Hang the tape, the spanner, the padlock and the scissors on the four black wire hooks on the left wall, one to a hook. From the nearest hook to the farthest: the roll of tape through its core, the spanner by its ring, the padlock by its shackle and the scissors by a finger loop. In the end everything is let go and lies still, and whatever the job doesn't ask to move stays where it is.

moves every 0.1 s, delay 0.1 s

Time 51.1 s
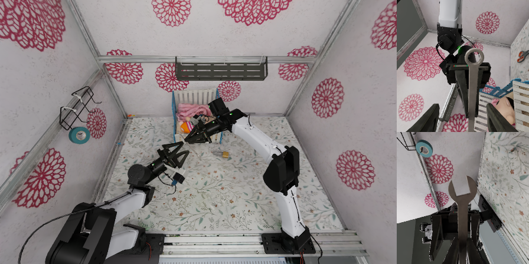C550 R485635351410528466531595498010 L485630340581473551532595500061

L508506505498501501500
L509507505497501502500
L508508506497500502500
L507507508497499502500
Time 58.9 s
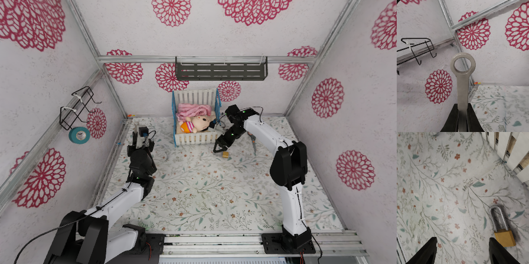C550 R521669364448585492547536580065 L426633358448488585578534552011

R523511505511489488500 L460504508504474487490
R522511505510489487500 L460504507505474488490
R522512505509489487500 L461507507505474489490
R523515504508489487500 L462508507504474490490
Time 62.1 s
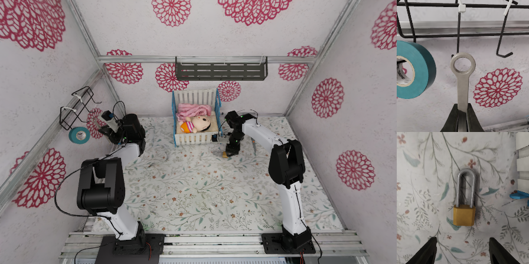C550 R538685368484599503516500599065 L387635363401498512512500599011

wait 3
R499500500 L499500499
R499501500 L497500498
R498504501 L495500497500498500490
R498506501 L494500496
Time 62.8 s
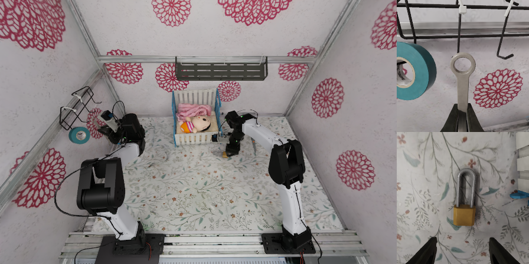C550 R538685368484599502517500599065 L386635363401498512512500599011

R498509501 L493500496500498500490
R497510502 L493500496500498500490
R497508503 L495500497
R496507504 L496500497
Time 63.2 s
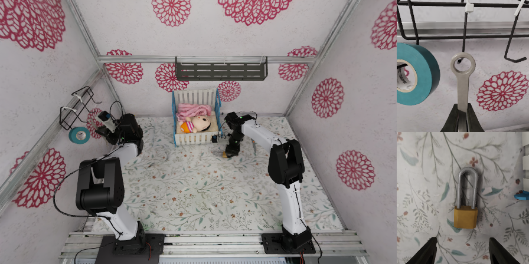C550 R538687368485599501517501599065 L384635362401498510510500600011

R496508503 L496500497500498500490
R497506503 L496500497
R497508503 L495501497
R497508504 L495501498
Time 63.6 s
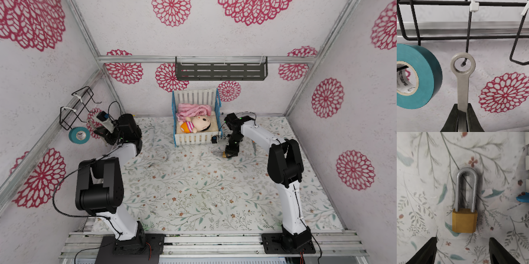C550 R538689368485599502517501599065 L382635361400498508508500600011

R497507503 L496501499
R497507503 L496503500
R497508502 L495504501
R497509502 L493506502
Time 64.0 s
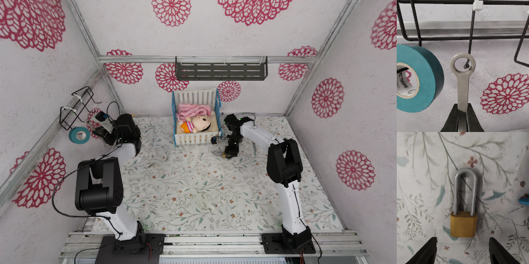C550 R538692369485599502517501598065 L381635360400498507507500600011

R497509502 L493506503
R498508503 L493505503
R498507503 L492504503
R498506503 L493503503
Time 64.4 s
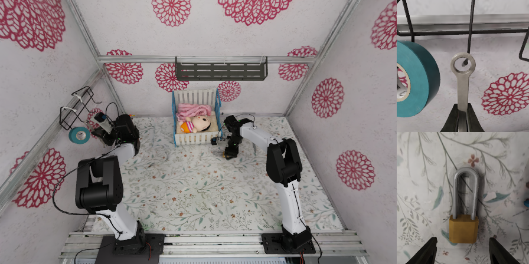C550 R538694369485599501517501598065 L379637361400498507507501600011

R497506502 L493503503
R497507502 L493503503
R498506502 L494502503
R498507502 L494502503
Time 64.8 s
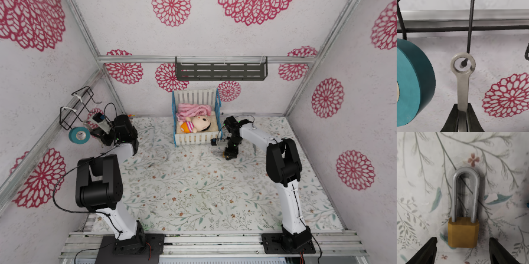C550 R538696369485599502517501598065 L376638361400498507507501600011

R498507503 L494502503
R498508502 L496501503
R498508502 L498501503
R498507502 L500500502
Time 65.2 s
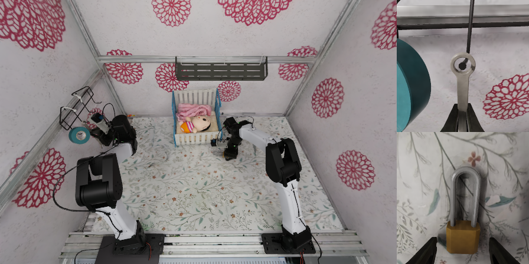C550 R538697369485599502517501598065 L375638362400498506506502600011

R497505502 L500500502
R497503502 L500500502
R498502502 L500500502
R498502502
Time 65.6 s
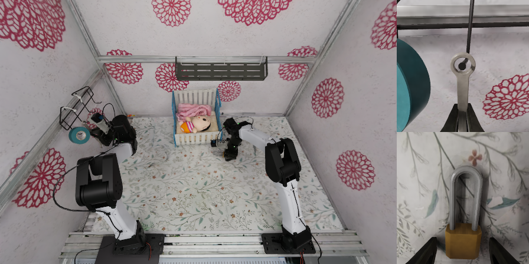C550 R538699369485599502517501598065 L375638362400498506506501600011

R498502502
R498502501
R499502501
R499502501
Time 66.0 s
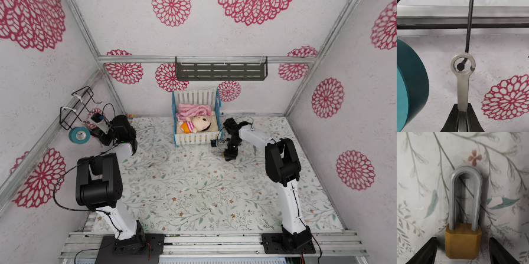C550 R538699369485599502517501598065 L375638362400498507507500600011

R499502500
R499502500
R499502500
R499502500500500500460 L500500500500499499517
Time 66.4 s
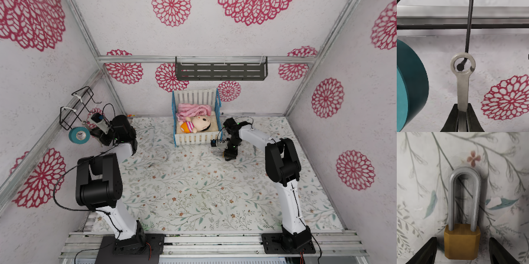C550 R538699369485599502517501598065 L375638362400498507507500600011

R499502499500500500460 L500500500500499500517
R500502499500500500460 L500501500499499500514
R500502499500500499465 L500503499
R500502499500500499465 L500504498
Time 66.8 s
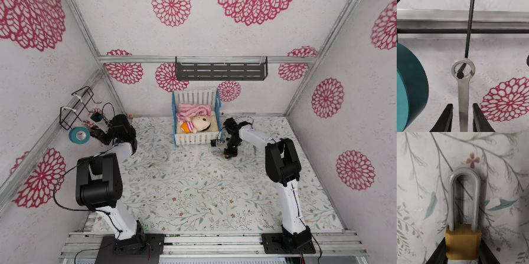C550 R537698370484599503517500598035 L375637363400497507507498600026

R500502499500500499465 L501503498
R500502499 L501503499
R500502499 L501503499
R501502499 L504503499
R501502499 L507502499
R501500499 L516502498499501499500
R501498499 L522502496
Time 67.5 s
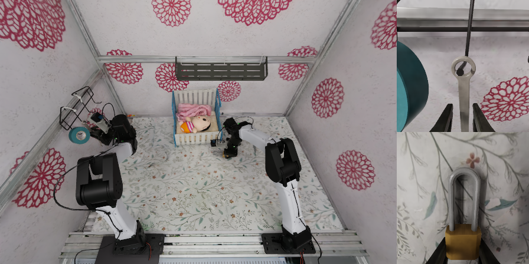C550 R537698370484599503517500598035 L375638362400497507507499600027

R501493499 L532502495499504498500
R501488499 L537499492501506497500
R500481499500501500490 L538493488503510495500
R499473499 L537490487505512493500
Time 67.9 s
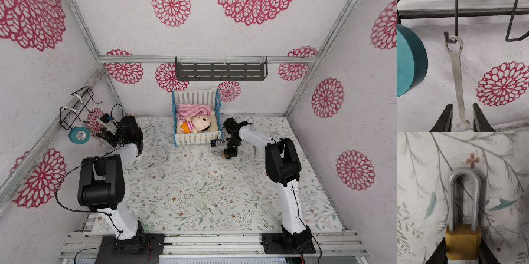C550 R537698369484599502518500598035 L384640363401500512512503599027

R498466498501503503490 L534493487505516491500
R495459500504504506490 L532499490503520490500
R491456498505506509490 L531505491502522489500
R488450497507508512490 L531506493502524488500
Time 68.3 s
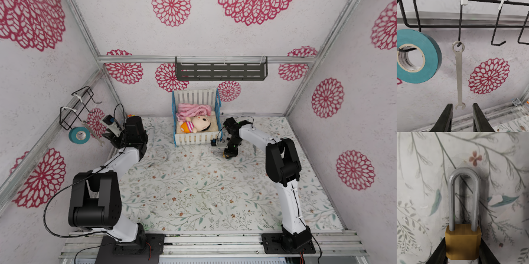C550 R537697368484599500520503598035 L394637360404506527527497596027

R484449497508510516490 L533505494502525487500
R481452498510512518490 L533504495502526487500
R478456499510513521490 L534504495502526487540
R476458500510513522490 L535505495502526487540
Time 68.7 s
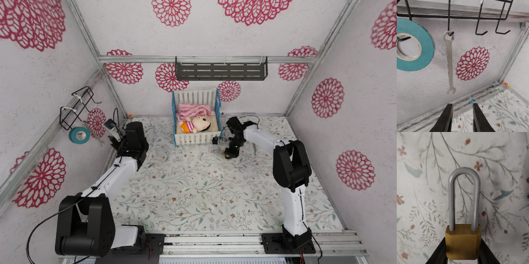C550 R536690364475597504530504595035 L402637357414515548547491588036

R473457502510513524490 L536505495502526487531
R471455504510513525490 L536505495502526487512
R470453504510512526490 L537505495502526487506
R469452504510511526490 L537505495502527487500
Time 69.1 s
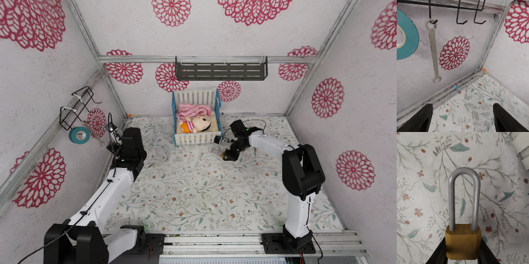C550 R533687361463592510541507591035 L410637355427522565563484576077

R469451503509510527490 L539505495502527487500
R469450503509509528490 L539504494502527486500
R469449502508508528490 L539503494502527486500
R469448502508507529490 L539503493502527486500
